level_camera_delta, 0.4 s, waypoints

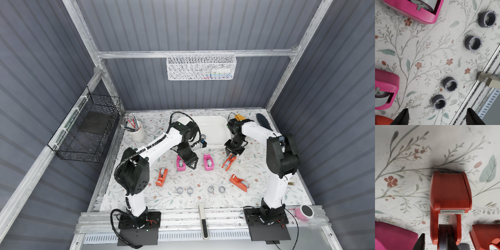R 239 825 433, -16 97 -19, 75 -1 -66, 22. L 6 745 349, 26 94 -23, 47 -34 -82, 59. Camera 886, -1 77 63, 100 1 0

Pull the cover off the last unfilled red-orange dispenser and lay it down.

R500522501501502499499 L500500500500500500501
